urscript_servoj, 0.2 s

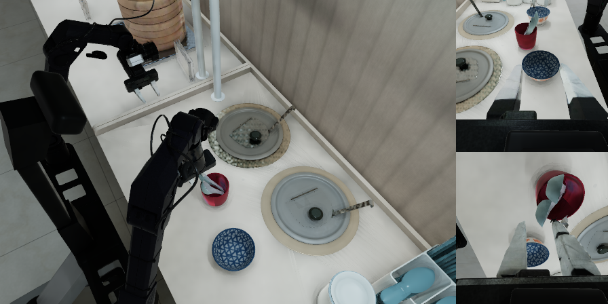R joints 36 113 -113 78 -5 -53, 302 -151 162, 7 4 -100, 100 -6 7, 29. L joints -2 112 -91 63 -76 93, 329 155 209, -5 -97 -25, -100 6 -1, 43. Camera 113 -559 920, 33 47 -82, 81 -59 -1
servoj([0.6230, 1.9671, -1.9663, 1.3663, -0.0950, -0.9175]) # right
rq_move(181) # right
servoj([-0.0285, 1.9565, -1.5868, 1.0909, -1.3275, 1.6153]) # left
rq_move(146) # left

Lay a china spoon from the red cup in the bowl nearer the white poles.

servoj([0.5854, 2.0067, -2.0368, 1.4241, -0.0692, -0.8455]) # right
rq_move(178) # right
rq_move(149) # left
